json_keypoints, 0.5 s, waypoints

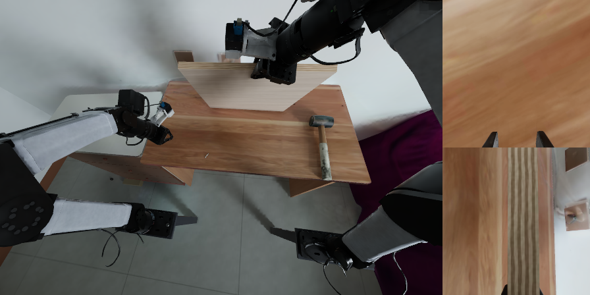R 368 -24 328, 40 48 -78, 89 -1 45, 17. L 325 301 56, 34 -19 -92, -43 -90 2, 32. Camera 46 5 570, 43 11 -90, 12 -99 -7
{"right": {"points": [319.6, -82.3, 421.5, 351.2, -24.1, 319.8, 384.0, -24.3, 336.5]}, "left": {"points": [283.9, 323.0, 166.3, 313.7, 277.2, 56.3, 336.0, 324.2, 55.1]}}

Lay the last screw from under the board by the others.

{"right": {"points": [318.1, -81.2, 421.1, 355.7, -22.6, 322.8, 375.4, -22.6, 332.8]}, "left": {"points": [240.7, 144.2, 177.8, 246.2, 109.3, 59.9, 271.9, 157.3, 59.5]}}
